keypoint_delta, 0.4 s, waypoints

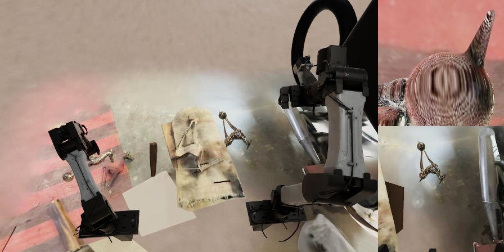R 349 581 492, -3 87 50, 100 -1 8, 95. L -534 1144 564, 8 99 -7, 81 -2 59, 49. Camera 1196, 0 83 56, 100 0 0

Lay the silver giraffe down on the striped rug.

R500500500 L501522489467501464535498513
